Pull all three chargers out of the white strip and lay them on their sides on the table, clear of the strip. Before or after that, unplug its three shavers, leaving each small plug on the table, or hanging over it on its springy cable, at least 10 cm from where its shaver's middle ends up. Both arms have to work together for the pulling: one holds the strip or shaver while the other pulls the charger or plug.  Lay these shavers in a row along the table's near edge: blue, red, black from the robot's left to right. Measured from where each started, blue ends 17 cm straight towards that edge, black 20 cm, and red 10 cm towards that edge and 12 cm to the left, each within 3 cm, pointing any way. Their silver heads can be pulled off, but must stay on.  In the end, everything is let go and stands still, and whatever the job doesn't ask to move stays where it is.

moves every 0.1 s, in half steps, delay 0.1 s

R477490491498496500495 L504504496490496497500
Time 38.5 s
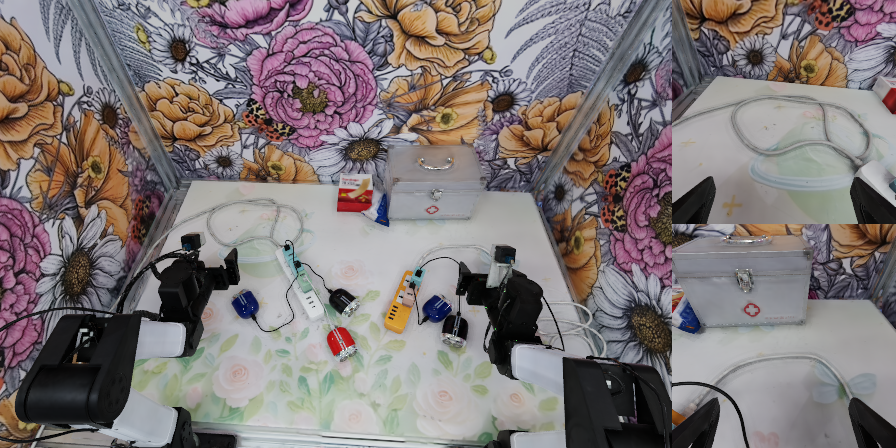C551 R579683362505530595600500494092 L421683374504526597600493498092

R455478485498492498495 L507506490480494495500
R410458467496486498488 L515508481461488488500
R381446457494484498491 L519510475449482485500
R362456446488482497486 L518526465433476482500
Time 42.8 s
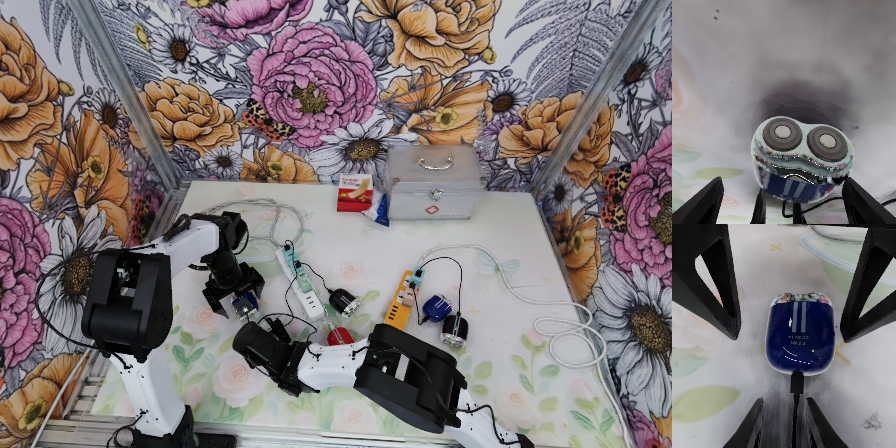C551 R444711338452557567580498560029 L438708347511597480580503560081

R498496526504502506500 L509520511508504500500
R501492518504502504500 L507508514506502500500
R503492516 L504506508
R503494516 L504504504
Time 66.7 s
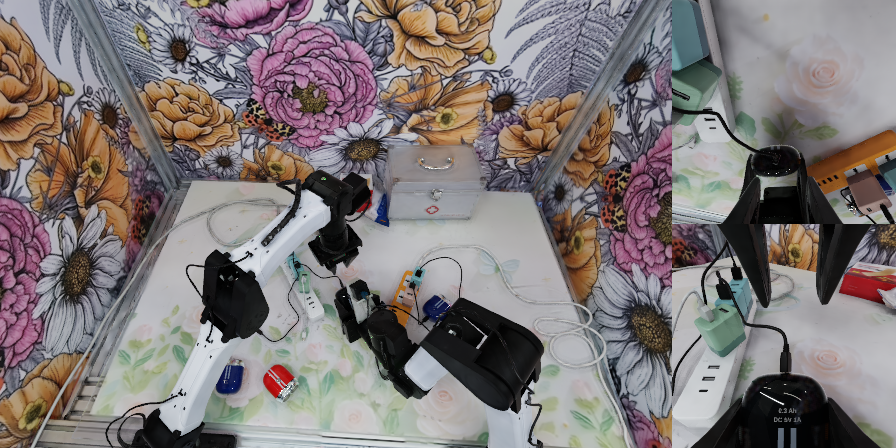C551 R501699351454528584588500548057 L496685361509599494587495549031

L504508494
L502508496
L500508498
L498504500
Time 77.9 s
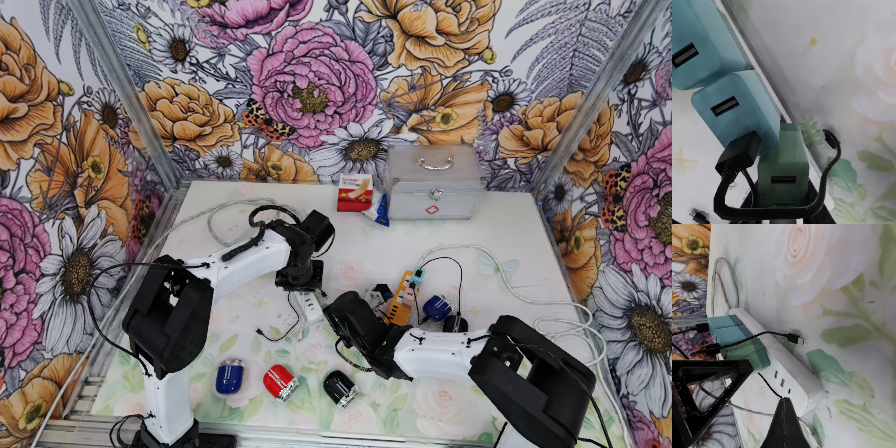C551 R490699345460560569538579453000 L474699357500598517600501495025

R500490528499522518500 L504508502500462500490
R505488520503514510500 L504508502500454500490
R507492516502510506500 L504508502498450502490
R509496513502508502500 L500508502498448504490
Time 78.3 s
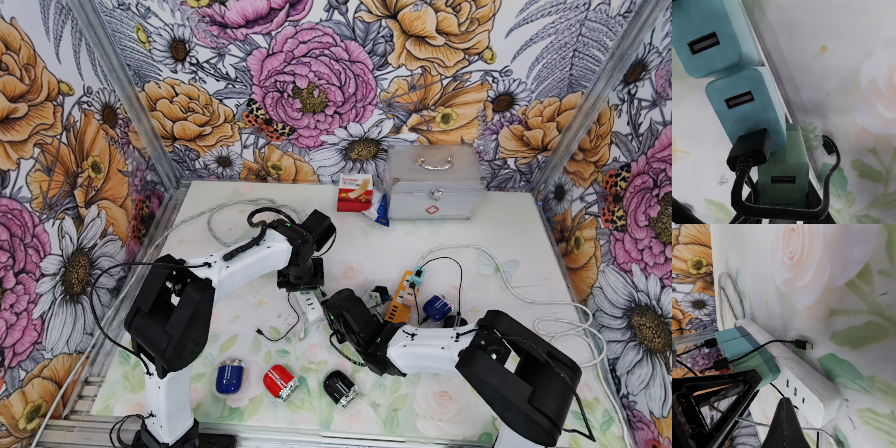C551 R489698347460559571529581449000 L475699357499598517599499513025

R509496511502506502500 L500508500498448504490
R507496510 L498508498498454504490
R502498506 L496508496498460504490
L496508494498472506490
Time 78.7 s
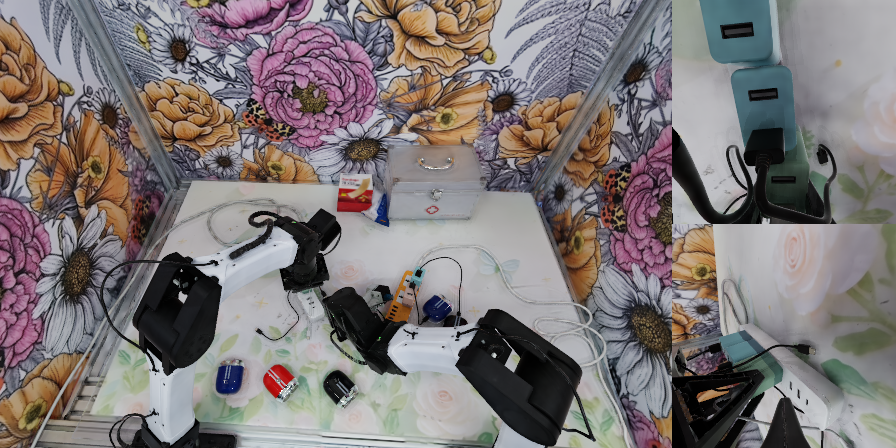C551 R490697348462558572527582449000 L475699358496598517595498533025

L496508494496482506490
L496506494496488506490
L496508496496492506490
L496506494498494506490
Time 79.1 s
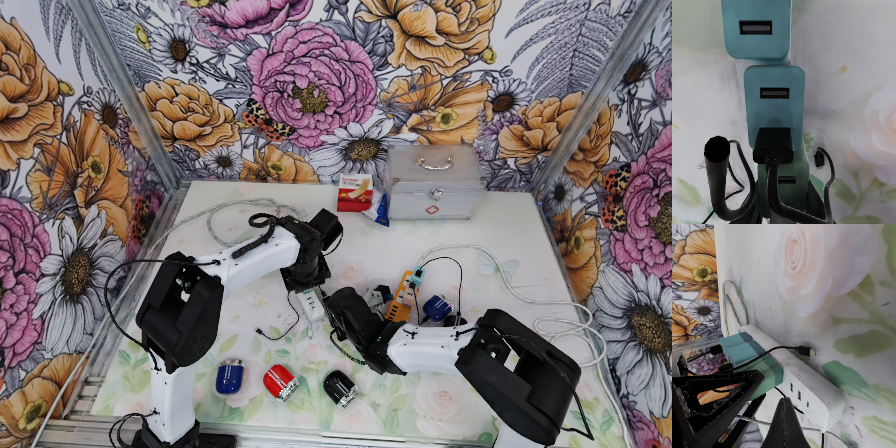C551 R490697348462557572527582449000 L476699358495598517592498538025

L496506496498496506490
L496506496498496504490
L494506496
L496506496
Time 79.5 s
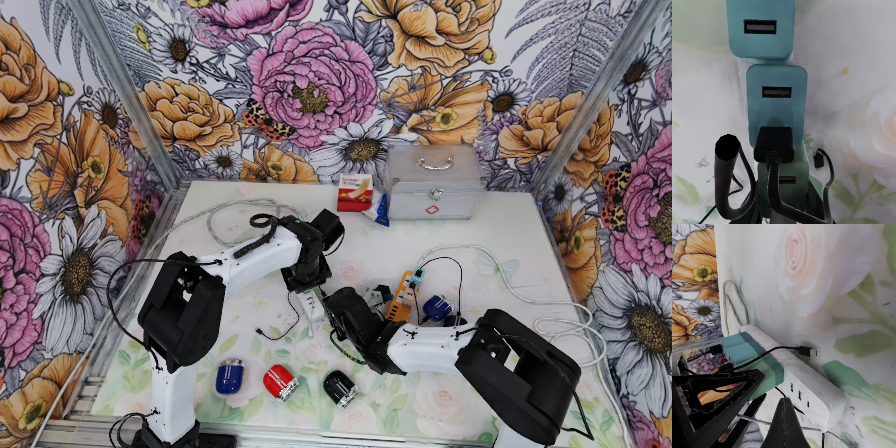C551 R490697348462557572527582449000 L476699358494598517592499540025

L496506496
L496506496
L496506496
L496506496
R480508505 L496506496
R463518510 L496506496
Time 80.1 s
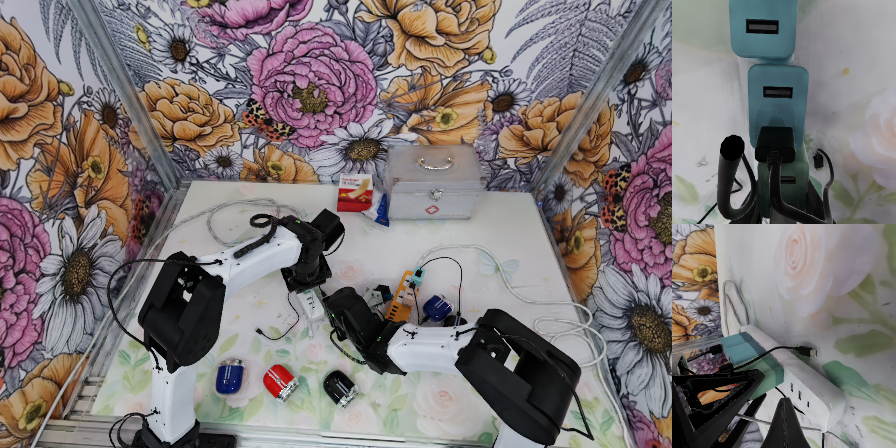C551 R490697349462557572527582449000 L476699358494598517591499541025

R439530518 L496506496
R429538518 L496506496
R442542510498500498500 L496506496
R466542502 L496506496
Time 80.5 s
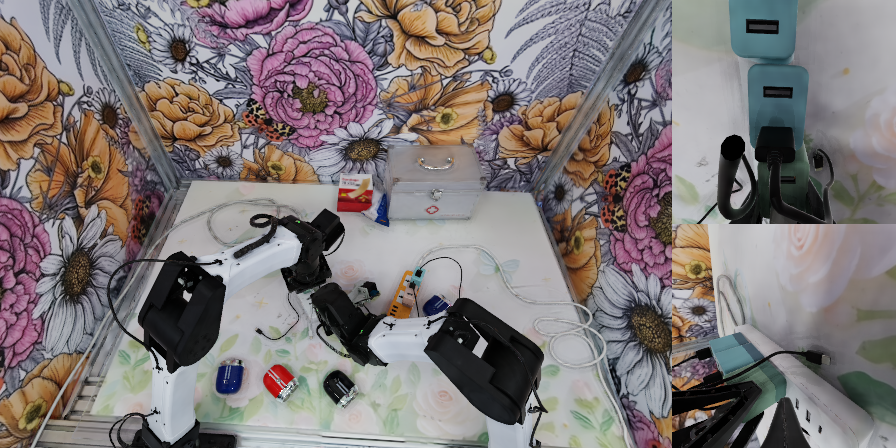C551 R480703353462558572528581449000 L476699358494598517591499541025

R492534493496502496500 L496506496
R503530488496502494500 L496506496
R509534481491500491500 L496506496
R515546475489498487500 L496506494
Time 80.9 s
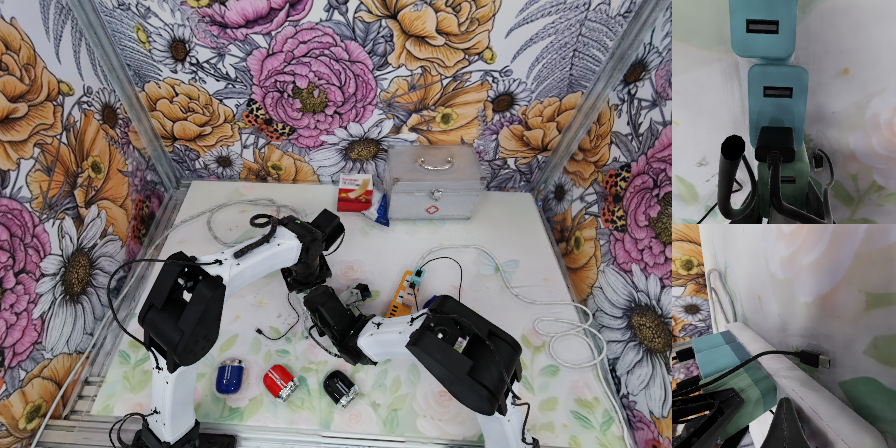C551 R479706354463558572527581449000 L476699358494598517591499541025

R539594452474496472500 L496506496
R564640428461494456500 L496506496
R600686396444494439500 L500494504502502502490
R634726366429492422500 L505484512504502500490
R657748344419492413500 L509462523512500497490
R682768323410490401500 L512442535522500493490
R687770318408490399500 L517420543529500488490
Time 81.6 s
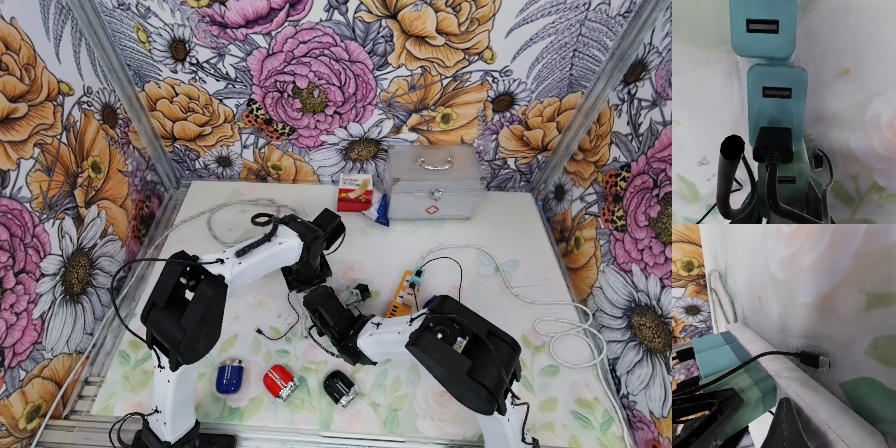C551 R479706354464558573527581448000 L476699359493598516591500541025

R691762316408490401500 L519398551537500486490
R689760316408490401500 L522378559543500483490
R689760316408490401500 L524358567549500481490
R689758316408490401500 L525340575557498477490
R689758316408490401500 L527320583563498474490
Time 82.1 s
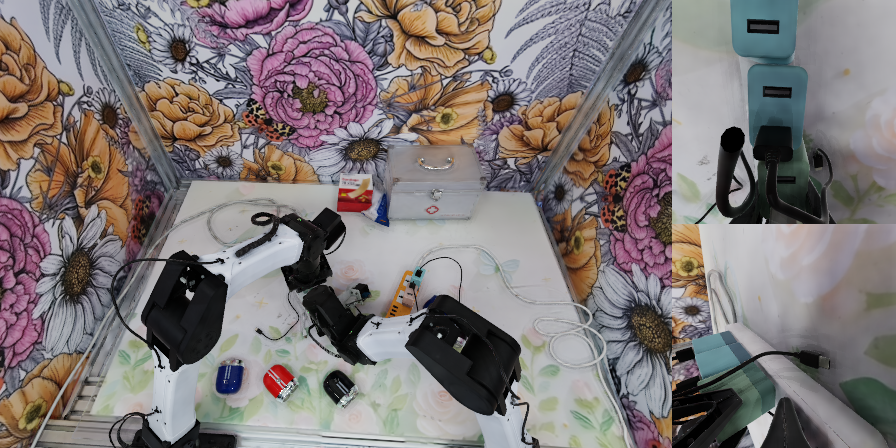C551 R479706354464558573527581448000 L476699359492598516591500541025

R689758316408490401500 L529306586566498472490
R689758316408490401500 L530292590572498472490
R630696368433492428500 L516294567554492497490
R571632420459492456500 L503318544532486524490
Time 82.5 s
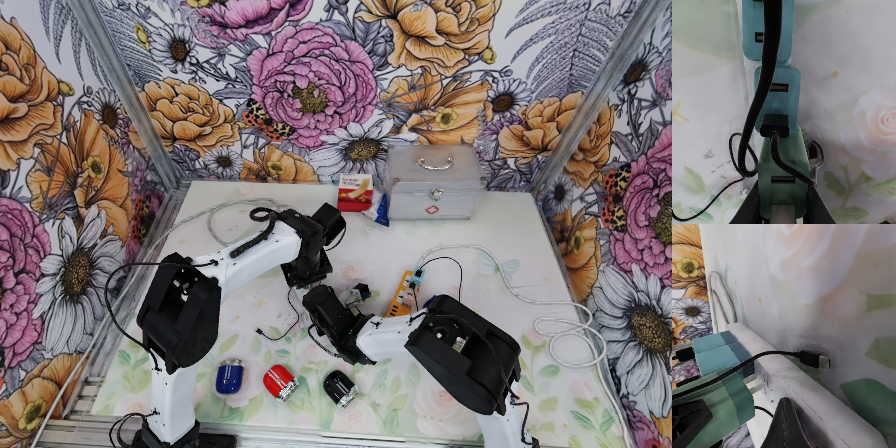C551 R479706355464558573527581448000 L478688360495597522591495541025

R528556460483494481500 L490368533522486527490
R486484495504496506500 L480422527519488521490
R488456501502496504500 L461466490505492516490
R490432507 L469476486501496510490
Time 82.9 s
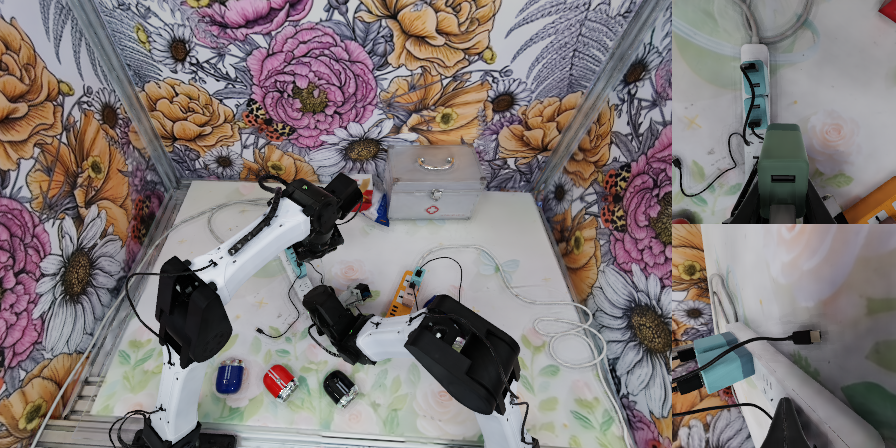C551 R479706355465558574526582449000 L479675366485594530589500546025

R492434504 L482474493
R492444496500494502500 L486474497
R500470492 L490474499
R503492488498496496500 L494474498
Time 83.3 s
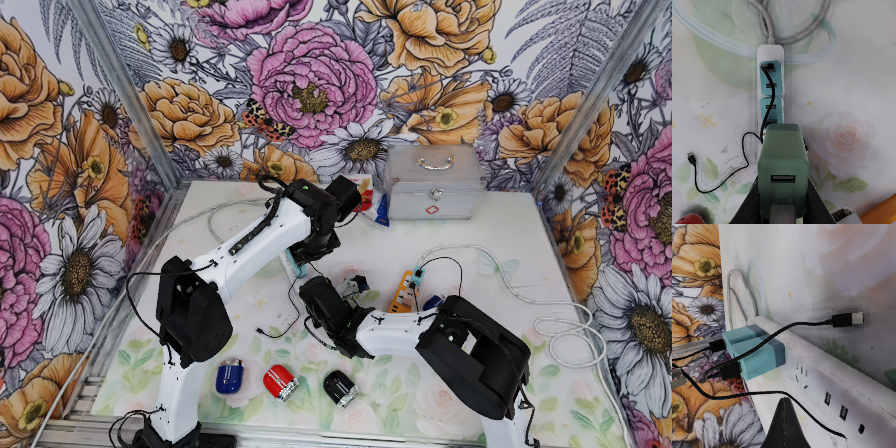C551 R477698356463556574525583450000 L477675365482594529588503547025

R501494490498496496500 L496476498
R501492490 L498476500
R500490492 L498480500
R500488494 L500490500
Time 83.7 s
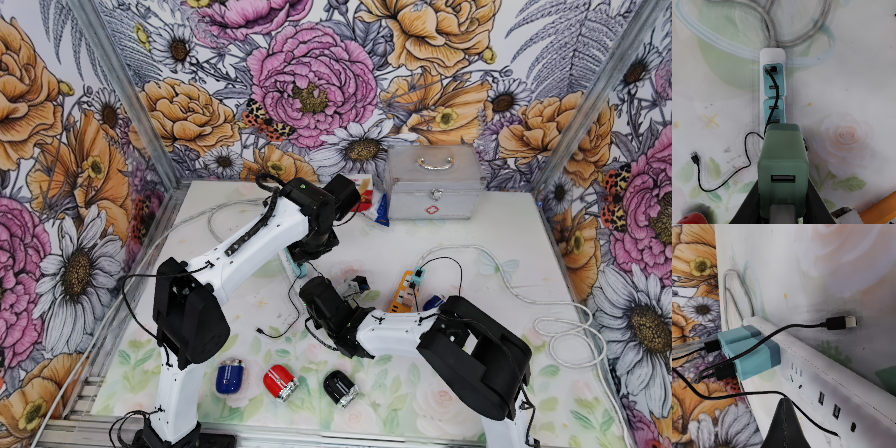C551 R478699355464558573527582449000 L477672365483593531588501547025

R498492494 L500498502
R500498496 L502504502
R500506496 L502504502
R502506498 L502504500
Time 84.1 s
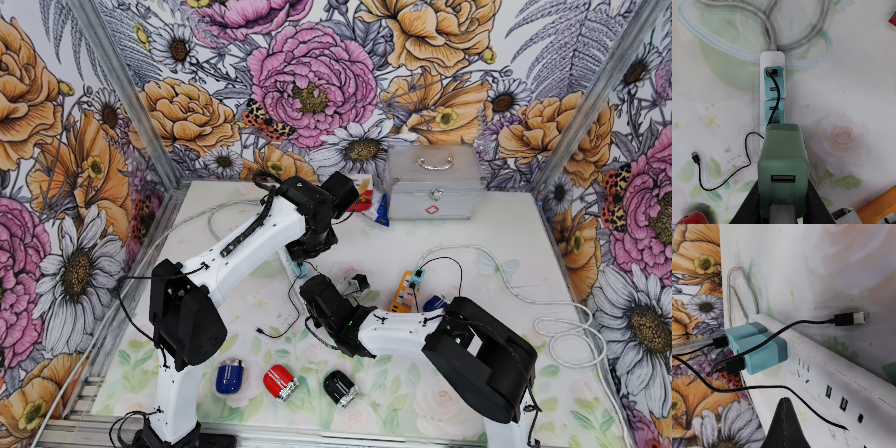C551 R478697355463557573527582449000 L477671365483593532588500547025

R502506498 L502504502
R502506498 L502504500
R502504498 L502504500
R502504500 L502504500
R502504500 L502504500
L502504500
L502504500
L502504500
L502504500
L502504500
L484504507506492498490
L467504514514484493490
R500500502492500498500 L433500524527466484490
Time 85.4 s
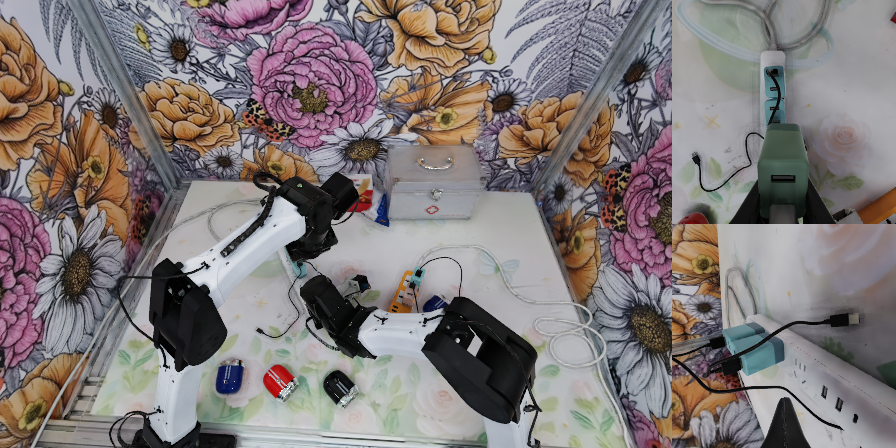C551 R478697355463557573527582449000 L476673365482593531588501547025

R500502502486500495500 L408478540543452475490
R498500500479500491500 L397460554556442469490
R496494504475502489500 L398456566564440466490
R500498504473504488500 L404470570566438466490
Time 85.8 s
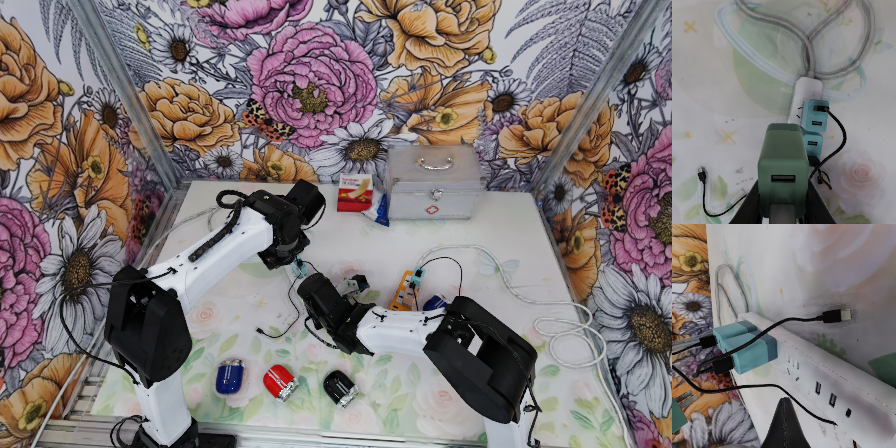C551 R477697355464563569531577444000 L457674368481590540572486567025

R506506502469504486500 L404482568566438466490
R512518497467504482500 L402494570566438466490
R514528495465504480500 L398500572568438466490
R514536493463504480500 L396504576570438466490
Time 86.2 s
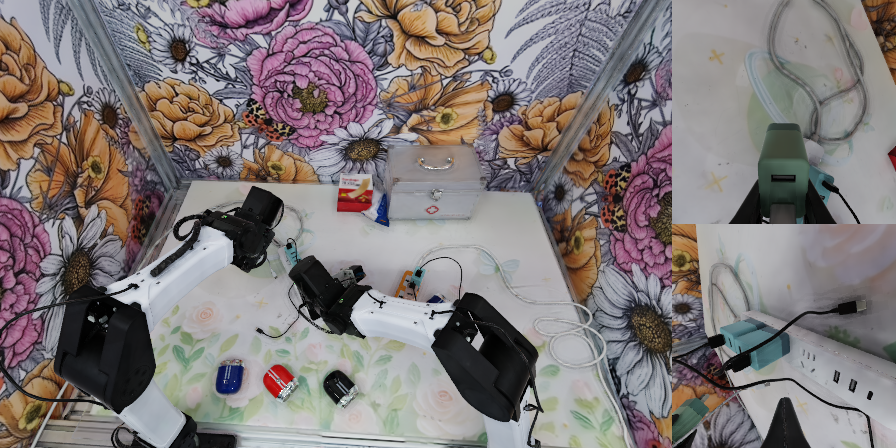C551 R476693356468571562533570437000 L438679373476581553546461580025

R515542491461504478500 L396506576572440466490
R517540489461504478500 L395504579574440465490
R517536489463504478500 L393500579574440467490
R517534489463504478500 L393500581576438467490
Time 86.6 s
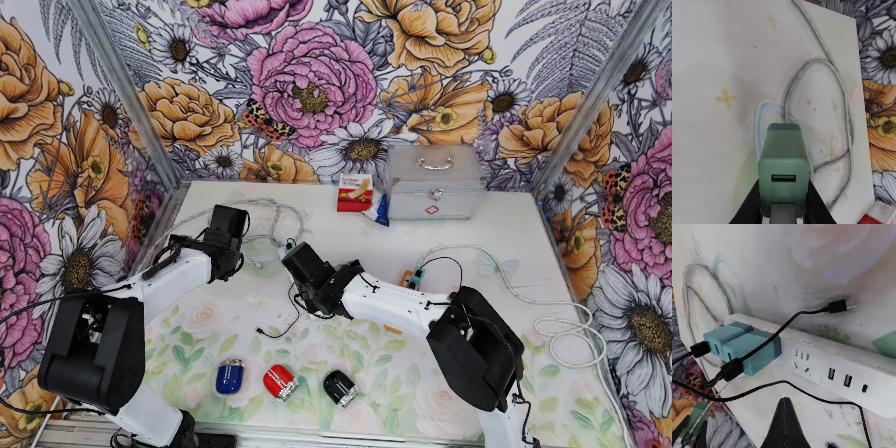C551 R476694356473582551537558427000 L419687380467570563513437577025

R519534487465504480500 L390514577572438470490
R519534487471504484500 L394528569568442470490
R521534485479504485500 L398532562566446472490
R517532487485504489500 L431538550555460481490
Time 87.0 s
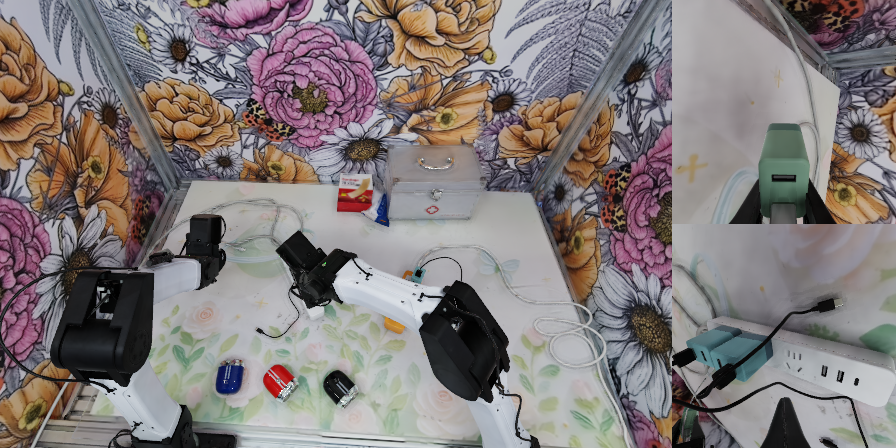C551 R477694356478588542540547421000 L400696388454559567483421558025

R514528493490504493500 L462546538543474487490
R508522498492504494500 L488536529534488492490
R506522500492504494500 L497524522526494494490
R506518500494504496500 L499500520522496497490
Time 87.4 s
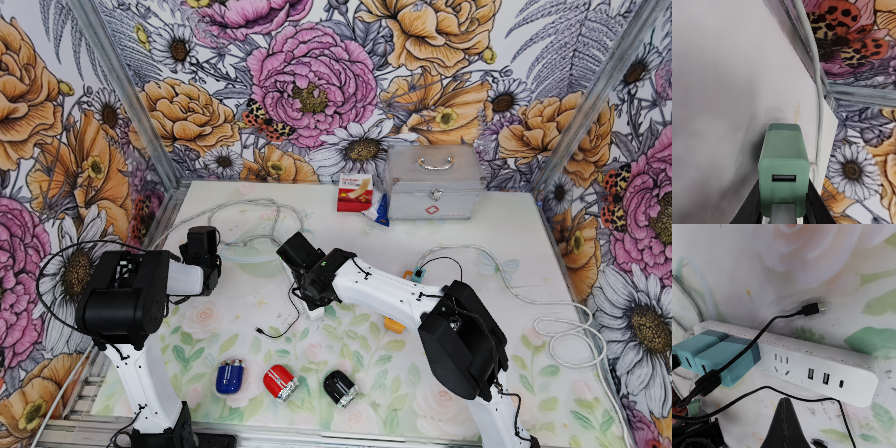C551 R477696355481590540540544420000 L395706391449552569474415546025

R506510500 L503498512514498497490
R504502500 L502500506510500497490
L502500506508500498490
L502500504508500498517
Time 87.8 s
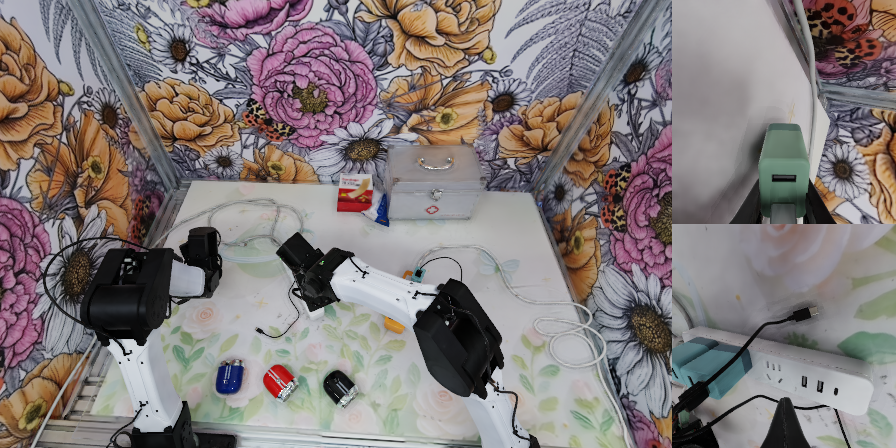C551 R478698355482591538540542418000 L395705392449550570473414543025

L504500506508500498517
L504500504506500498515
hold
hold
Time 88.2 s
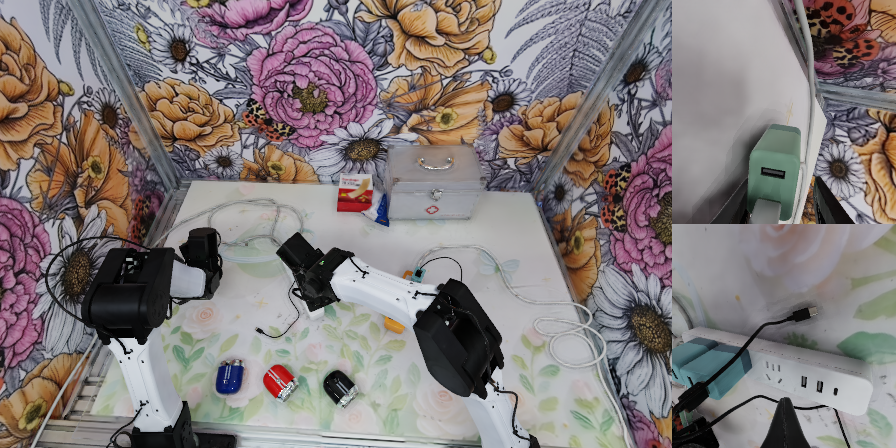C551 R478698355482591538539542418000 L395705392449549571472413540041

hold
L513498481
L526494462
L547464447492512504500
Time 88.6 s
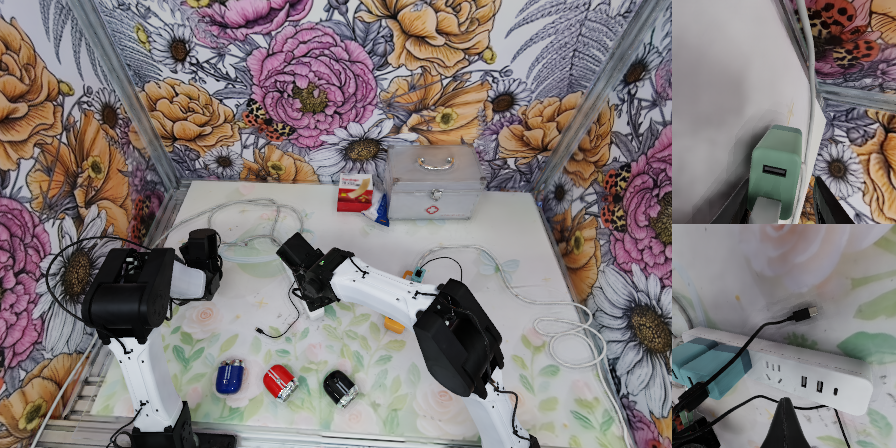C551 R478698355482591538539542418000 L396707390449549571472413540041

L563428446485522509500
L566394462473536514500
L563378478463546520500
L567402482451556523500
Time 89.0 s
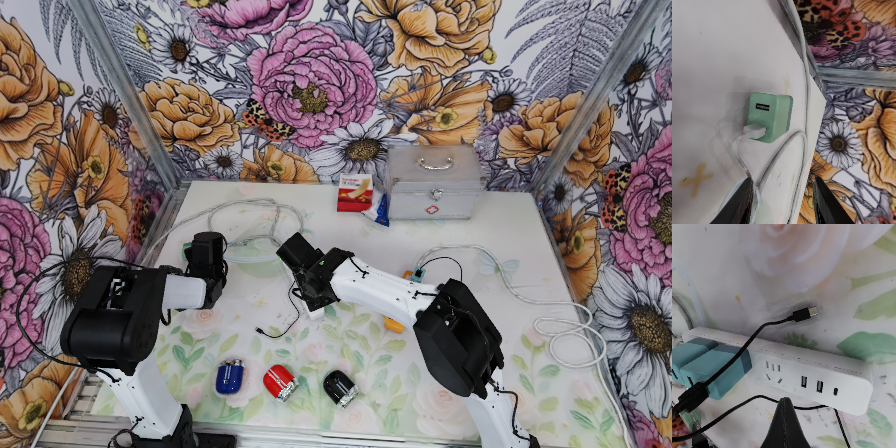C551 R478698355482591538539542418000 L405692384457551574481414548041

L575432481443562525500
L585468475436566528500
L588486469434566528500
L588486469436566528506
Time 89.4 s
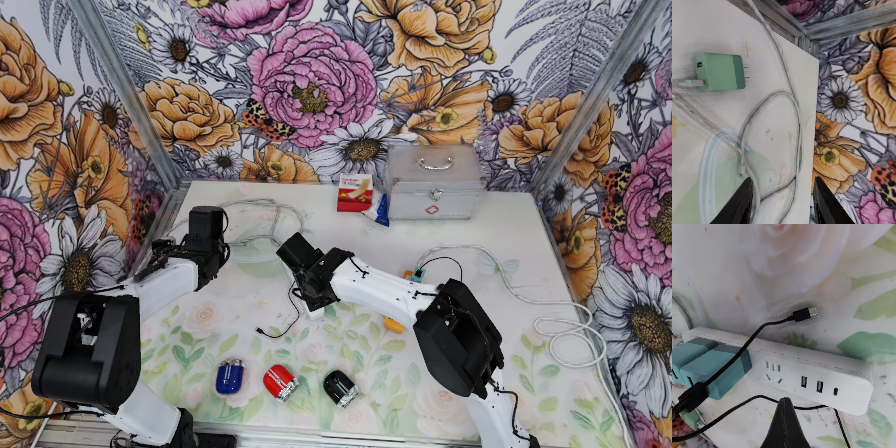C551 R478698355482591538539542418000 L417681386471563572507426567041

L586480469438566528506
L584482469438566528505
L584492465436566528500
L582498459436566530500
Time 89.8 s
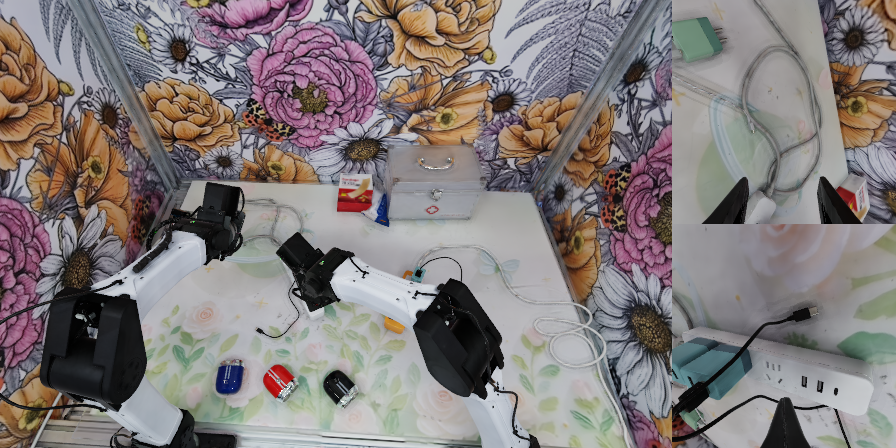C551 R478698355482591538539542418000 L431675387483576563537446575048

L579496455436566530500
L583498455436566530500
L587500453436566528500
L593510448436564528500
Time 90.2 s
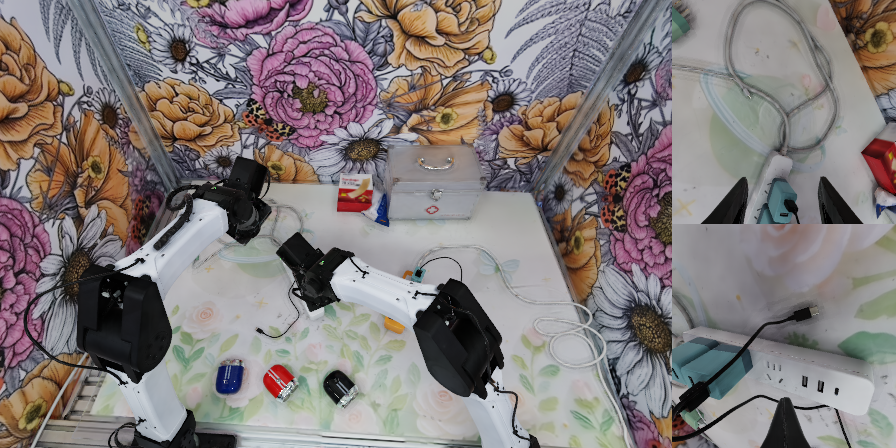C551 R478698355482591538539542418000 L447672388490587548566470569048

L595518444436562528500
L577520443443552525500
L557518442451544523500
L519512443463528516500
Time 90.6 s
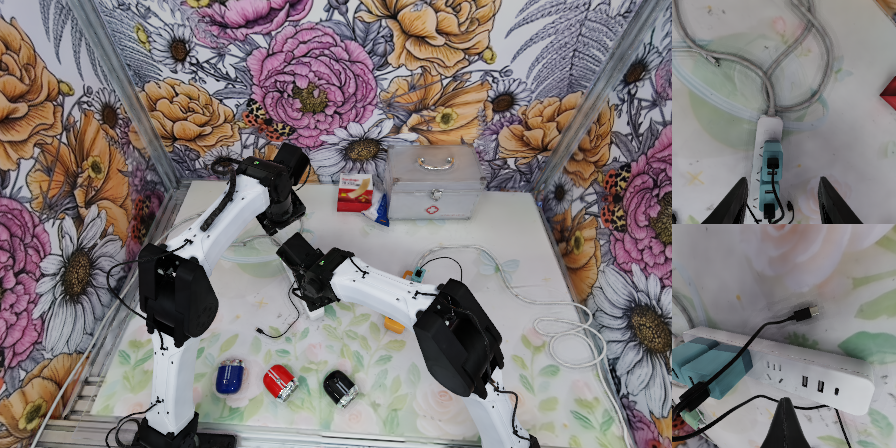C551 R478698355482591538539542418000 L464676387491594532585490552048

L497500450473516512500
L487496459480508507500
L488492471486506505500
L491494477490504505500
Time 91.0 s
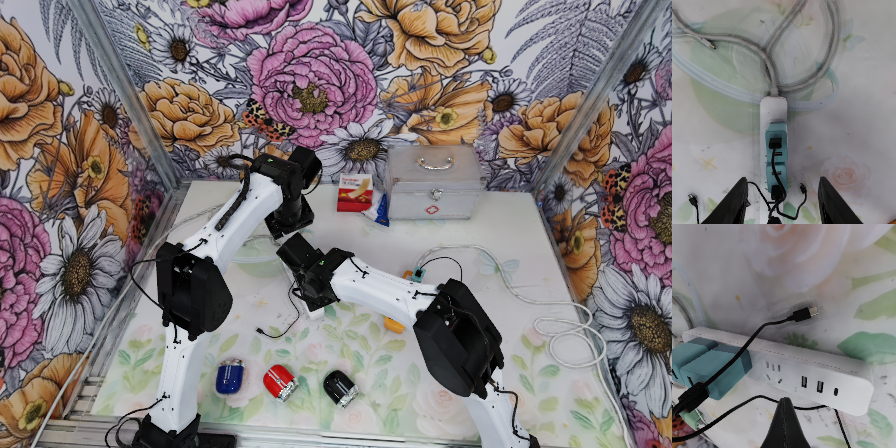C551 R478698355482591538539542418000 L465676383489596525588497548048

L493494478490504505500
L493494482492502502500
L497496488
L498502492
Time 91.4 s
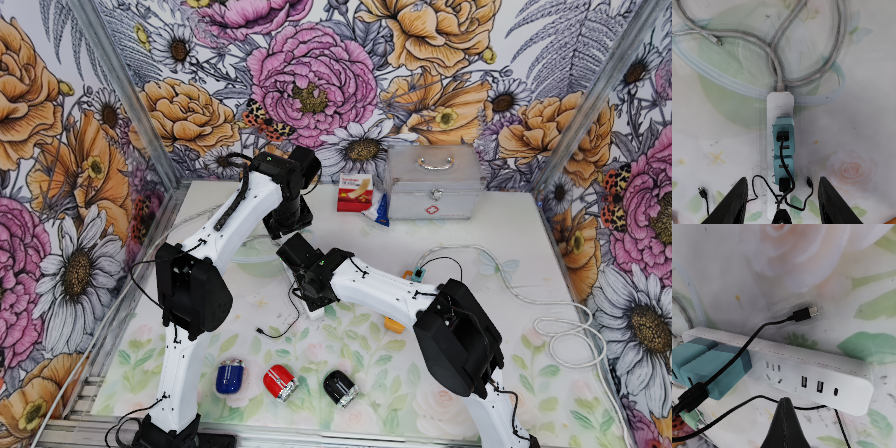C551 R478698355482591538539542418000 L464675381488597522588500547048

L500502496
hold
hold
hold
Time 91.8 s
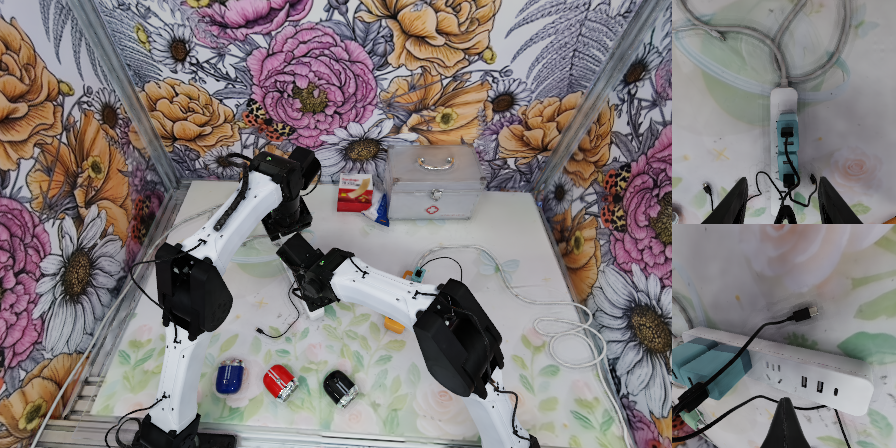C551 R478698355482591538539542418000 L464676380488597521588501547048

hold
L502522504496498496500
L504542504490494493500
L506574506479490487505
L504598506471484484505
L504604506473486484500
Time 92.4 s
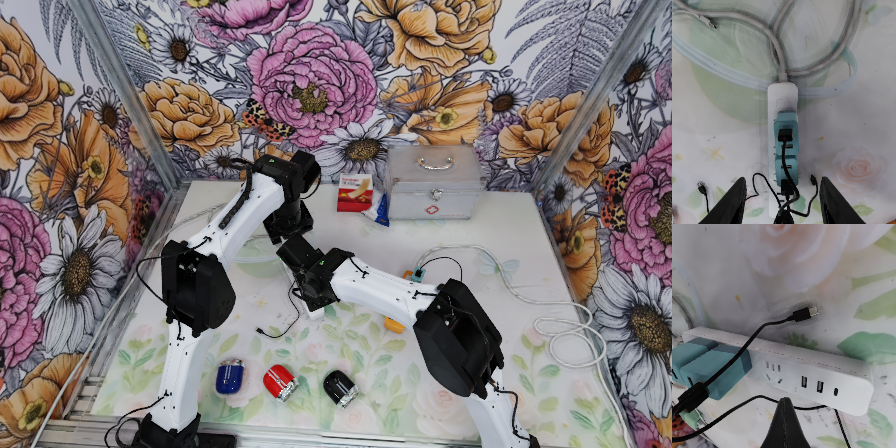C551 R478698355482591538539542418000 L464685380491599511587503548052

L506596506479488483500
L508574504489492485495
L510566501493494486495
L506546502498496492500
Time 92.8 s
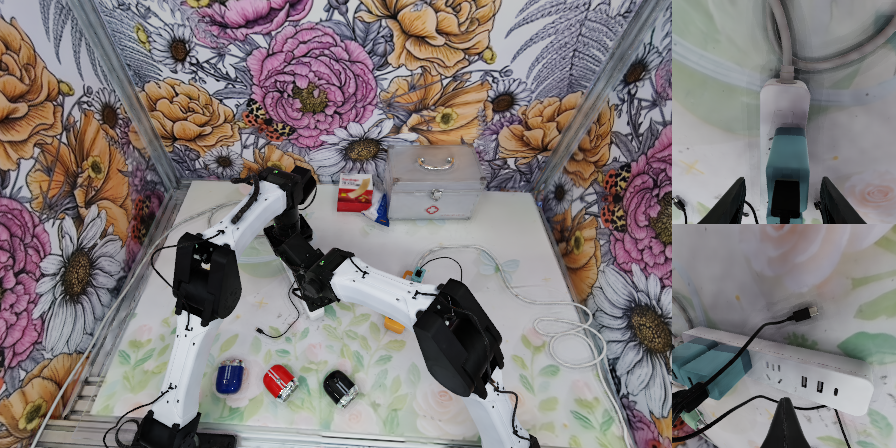C551 R478698355482591538539542418000 L465699380497600500586503551048

L504526506500496494500
L500514506
L498512506
L496514504
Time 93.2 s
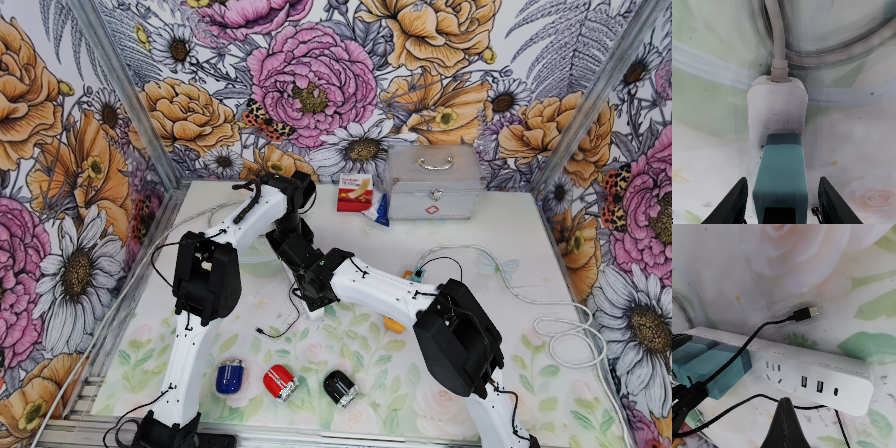C551 R478698355482591538539542418000 L466700380500600500586501552048

L494514504
R493508514 L494514502500496502460
R484516529 L492514500498496502460
R475530546 L492512500498498502471
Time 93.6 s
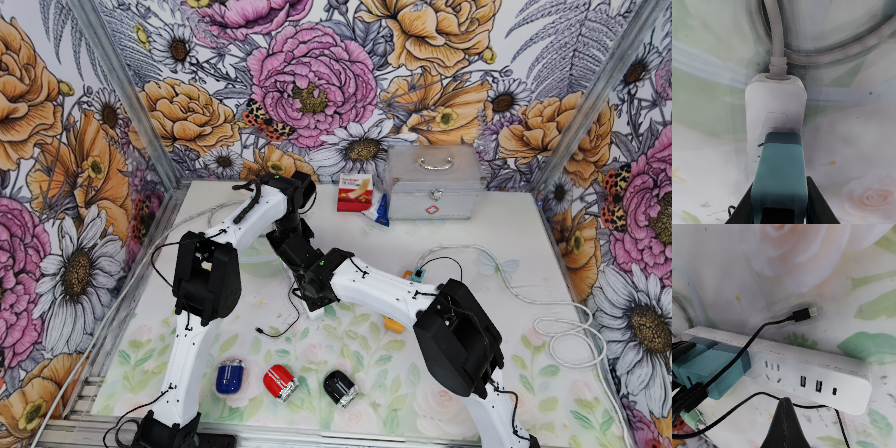C551 R478698356482590539539543419000 L466701380500600500585500552026

R469548558 L492512500498498502474
R479560543494500494500 L494512500498498502474
R486560529494498494500 L494512500498498502474
R496546508492498493500 L494512500
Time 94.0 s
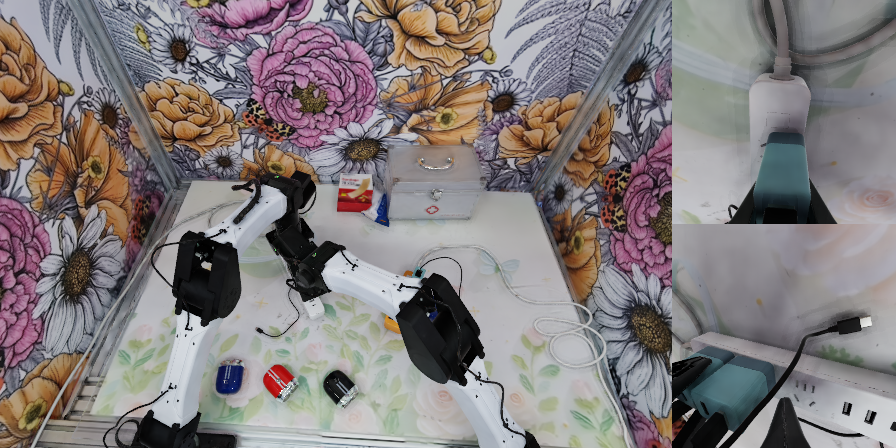C551 R473704364482590540539543419000 L466701380500600500585500553026

R502536496492498494500 L494512500
R506534492490500493500 L494512500
R509540487489500491500 L494512500
R537590456473498478500 L494512500
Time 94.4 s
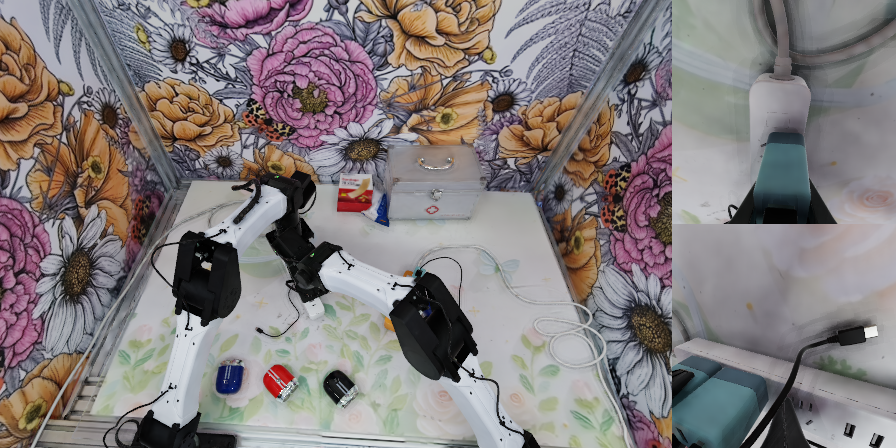C551 R474706363484591538540541418000 L466701380500600500585500553026

R564638426456498465500 L494512500
R595678390439498450500 L494502504502500502490
R627718356424498437500 L496492508504500500490
R650736333413498427500 L499470514512500497490
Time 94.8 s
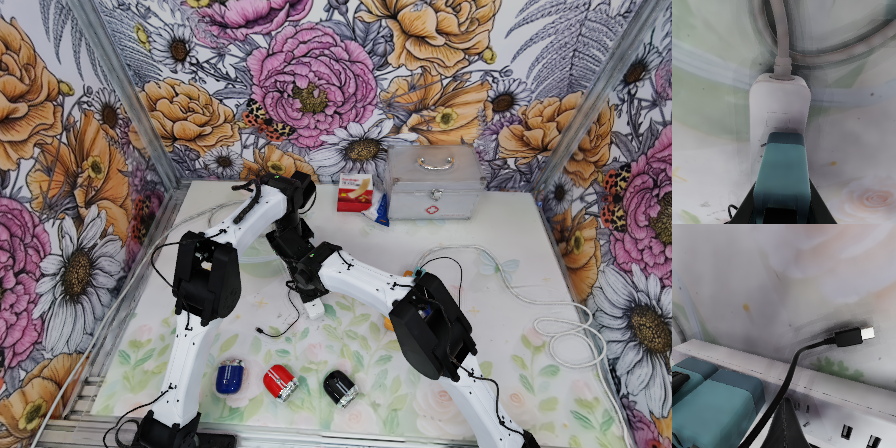C551 R474706363484591537540541418000 L466701380500600500585500553026

R669752311405498420500 L501446522518500495490
R673750307403498420500 L504422528524500493490
R676744303403498418500 L506398534529500490490
R676742303403498418500 L508378538535500488490
